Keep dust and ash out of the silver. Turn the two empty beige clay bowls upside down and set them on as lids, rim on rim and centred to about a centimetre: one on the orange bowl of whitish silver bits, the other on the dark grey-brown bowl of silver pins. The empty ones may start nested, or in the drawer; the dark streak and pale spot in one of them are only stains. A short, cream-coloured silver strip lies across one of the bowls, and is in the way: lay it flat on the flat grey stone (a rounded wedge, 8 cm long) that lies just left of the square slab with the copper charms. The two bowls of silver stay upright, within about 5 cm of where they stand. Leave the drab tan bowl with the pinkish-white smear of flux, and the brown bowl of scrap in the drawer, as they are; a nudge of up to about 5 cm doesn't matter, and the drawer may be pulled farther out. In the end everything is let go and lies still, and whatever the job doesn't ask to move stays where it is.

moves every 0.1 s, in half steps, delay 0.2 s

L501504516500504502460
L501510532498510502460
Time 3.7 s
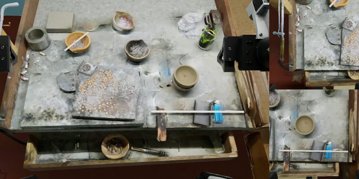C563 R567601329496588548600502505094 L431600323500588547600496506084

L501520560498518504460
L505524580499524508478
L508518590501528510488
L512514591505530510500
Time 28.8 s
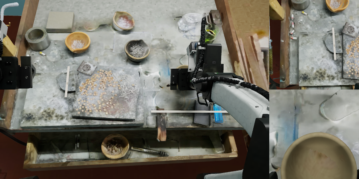C563 R554663352495583555600502505094 L435615325499582558600498504093

R501498516
R503498516
R501498514
R501498514
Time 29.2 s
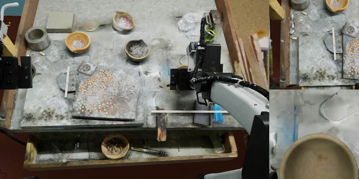C563 R554664352495583556600502505094 L435615325499582558600498504093

R503498514
R503498514
R501498514
R501498514
R503498514
R503498514
R501498514
R501498514
R503498514
R503498514
R501498514
R503498514
R503498514
R501498514
R501498514
R503498514
R503498514
R503498514
R501498514
R501498514
R503496514
R503494514
R501492514
R501494514
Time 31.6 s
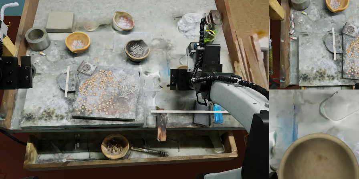C563 R554664352495583555600502505094 L435615325499582558600498504093

R503494514
R503494514
R501494514
R501494514
R501494514
R503494514
R503494514
R501492514
R501492514
R501492514
R503492514
R503494514
R503494514
R501494514
R501494514
R501492514
R501492514
R503494514
R503494514
R501492514
R501492516
R504492518
R504490520
R504488522
R502490520
R501492516
R503494512
R503494512
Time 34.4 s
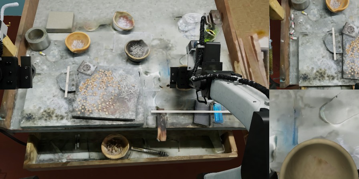C563 R554664353495583556600502505094 L435615325499582558600498504093

R503494512
R501494512
R501494512
R501494512
R503494512
R503494512
R501496508
R503498506
R502498504
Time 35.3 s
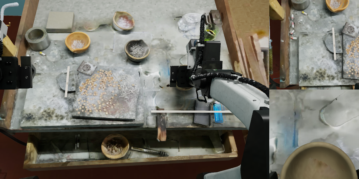C563 R554663354495582556600502505094 L435615325499582558600498504093

R502498504
R502498504
R502498504
R502498504
R502500504
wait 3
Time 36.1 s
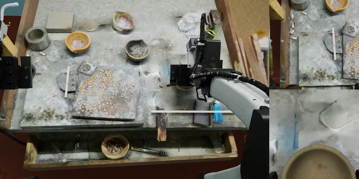C563 R554663355495582557600502505094 L435615325499582558600498504093

hold
R502502498498500498492
R502502498498500498492
R502502498498500498484
R498502496498500500484
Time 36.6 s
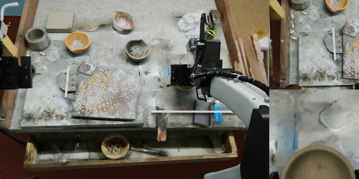C563 R555663355496582557600502505087 L435615325499582558600498504093

R498502496498500500484
R498502496498500500492
R498502496498500500492
R499490494498500500492 L503502512504498498500
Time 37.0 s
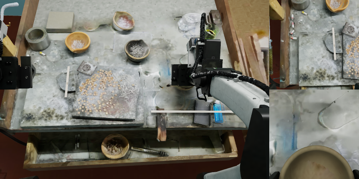C563 R555663355496582557600502505087 L435615325499582558600498504093

R499480492 L506502524507496493500
R493452491498500504490 L516506551517490483500
R489426489501502508490 L527510576526486474500
R472414496502506522490 L538516591531484463500
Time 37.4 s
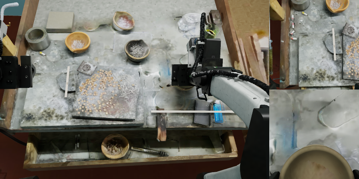C563 R555662355496584554600501505087 L434615327499580559600496506093

R456412504503512534490 L551514598536486457500
R441428511500516544490 L557504600538486453500
R427444512496516552490 L559496597540486450500
R419454511493516557490 L562490593540488446500
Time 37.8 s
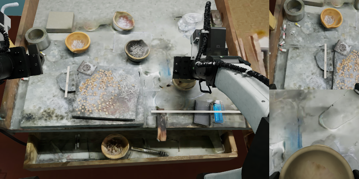C563 R552652356492584554599510498087 L439619338506573569597479513093

R417462513489516561490 L565490585539492444500
R415466511483516562490 L569486574537494445500
R412466510481516562490 L572482568537498443500
R412462508479516560490 L575478558535500441500
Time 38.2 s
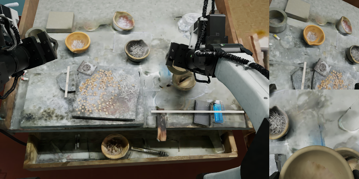C563 R543646359477582552593533488087 L446621349517559579588456514093

R412460506477516560490 L577476550533502441500
R414458503475514558490 L577474538531506439500
R416458501473514559490 L579470529529508439500
R415458497471514557490 L578470517527512439500
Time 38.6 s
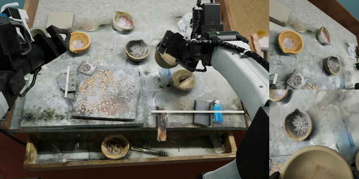C563 R532641362461579546579555473087 L456622356531542586571430508093

R417456493469512557490 L581466509527514439500
R417454491465512557490 L580466497525518440500
R419452489463510555490 L579464487523520440500
R419452487460510554490 L576462475521524440500
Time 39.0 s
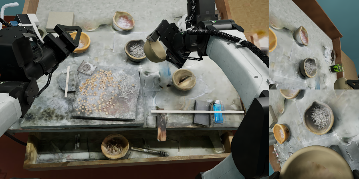C563 R523637363449575541564565460087 L465622357542527587553415501093

R418452483458508554490 L575460467519526442500
R420452479456508552490 L572458456517530442500
R424450476454506552490 L572458446515532444500
R426448476454506550490 L561460445514530451500
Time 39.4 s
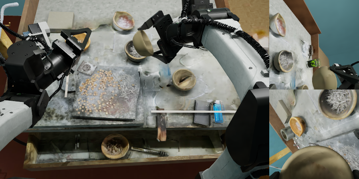C563 R514631364436570533546569444087 L474621354555510583528404493093

R430448474454504548490 L550462450513526459500
R444458475463500537490 L535466461512520471500
R448462474465498533490 L524472470510514481500
R454464474467498531490 L518480476507510489500
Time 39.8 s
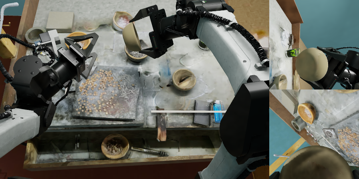C563 R506625363426562524530563428087 L481618348564495577507401488093

R456466476469498531490 L516490481505508494500
R458468474472496528490 L514496481503508494500
R466472477480494522490 L514496481504506496500
R468472479482494522490 L513498483504506496500
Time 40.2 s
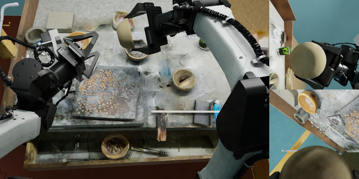C563 R502623362422559520523557421087 L482616348565492576504401486093

R468472479482494522490 L513500483504506498500
R466472479480494522490 L511500483504506498500
R466472479480494522490 L511500483504506498500
R470474478484492519490 L511500483504506498500
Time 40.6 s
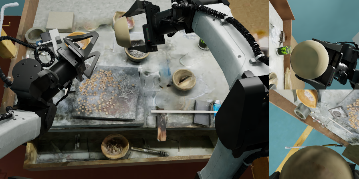C563 R500620362419556517519552417087 L482616348565492575504401486093

R474478478485492517490 L511502485502504498500
R478480480489492515490 L511502485
R478482480491492515490 L511502485
R480482482493492513490 L511502485
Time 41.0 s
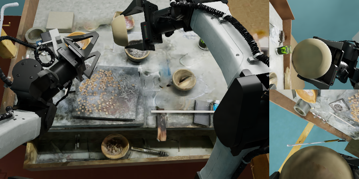C563 R499620361418555515517549415087 L482616348565492575504401486093

R480484482495492512490 L509502485
R480484482495490512490 L509502485
R480484482495490512490 L507498487
R480484482495490512490 L507494489504504498500
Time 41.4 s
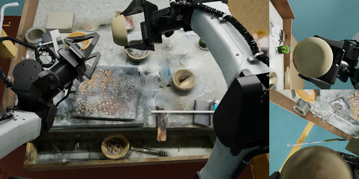C563 R499619361418554515516549414087 L482617347566492575503401487093

R480484482495490512490 L507494489504504498500
R480482482495490512490 L507494489504504498500
R483484485497492510490 L507494489504504498500
R487486487497494510490 L505494490504504498500
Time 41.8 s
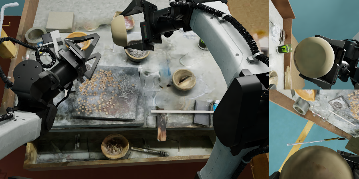C563 R498619361417554514517548414087 L482617347566492575503401487093

R487488487497494510490 L505496492
R487488487497494508490 L503496494
R489488489497494508490 L503498494
R489488489497494508490 L504500496
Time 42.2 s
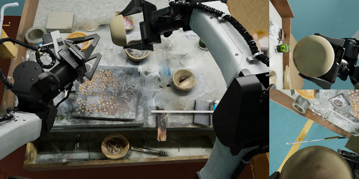C563 R498619360416553514517548414087 L483616346566491574502401486093

R489488489497494508490 L504500496
R489490489497494508490 L504500496
R489490489497494508490 L504500496
R489492489499494508490 L504500496
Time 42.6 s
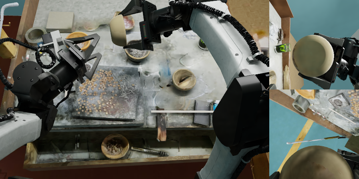C563 R498618360416553513517548414087 L483616346567491574502401485093

R491492491499496506490 L502500496
R491492491499496506490 L502500496
R491492491499496506490 L502500496
R491492491499496506490 L502500496
